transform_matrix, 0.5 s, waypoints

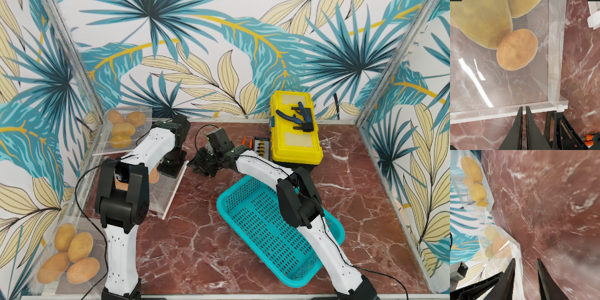R 468 163 48, 21 74 -64, -22 -60 -77, 29. L 419 228 80, 12 14 -98, 94 -33 7, 4. Camera -118 68 875, 63 -3 -78, -1 -100 3
right matrix: 0.953 -0.220 0.208 0.468 -0.301 -0.602 0.740 0.163 -0.038 -0.768 -0.640 0.048; gripper: 0.029
left matrix: 0.313 0.942 0.120 0.419 0.935 -0.328 0.139 0.228 0.170 0.069 -0.983 0.080; gripper: 0.004

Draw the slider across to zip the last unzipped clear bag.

right matrix: 0.949 -0.204 0.242 0.472 -0.317 -0.584 0.748 0.143 -0.011 -0.786 -0.618 0.084; gripper: 0.030
left matrix: 0.308 0.950 0.048 0.406 0.932 -0.311 0.186 0.239 0.191 -0.012 -0.981 0.071; gripper: 0.000
